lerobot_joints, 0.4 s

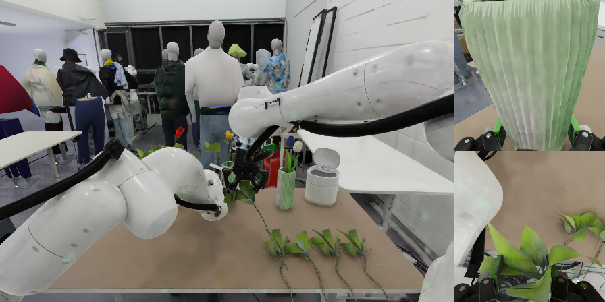R joints 49 -7 -10 -117 5 110 33, 397 -71 203, -7 8 -99, 9 -99 -9, 56. L joints -64 51 42 -87 -153 154 128, 743 -30 47, 75 -57 -35, -61 -80 0, 73. Camera -304 -32 606, 94 1 -33, 1 -100 -1
{"right_j1.pos": 48.8, "right_j2.pos": -6.8, "right_j3.pos": -10.2, "right_j4.pos": -117.1, "right_j5.pos": 5.2, "right_j6.pos": 110.4, "right_j7.pos": 33.2, "right_grip.pos": 67, "left_j1.pos": -63.9, "left_j2.pos": 51.2, "left_j3.pos": 41.5, "left_j4.pos": -87.0, "left_j5.pos": -152.9, "left_j6.pos": 153.5, "left_j7.pos": 128.0, "left_grip.pos": 87}

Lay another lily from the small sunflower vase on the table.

{"right_j1.pos": 47.9, "right_j2.pos": -4.0, "right_j3.pos": -9.7, "right_j4.pos": -121.6, "right_j5.pos": 6.3, "right_j6.pos": 112.3, "right_j7.pos": 41.7, "right_grip.pos": 19, "left_j1.pos": -63.9, "left_j2.pos": 51.2, "left_j3.pos": 41.5, "left_j4.pos": -87.0, "left_j5.pos": -152.9, "left_j6.pos": 153.5, "left_j7.pos": 128.0, "left_grip.pos": 39}
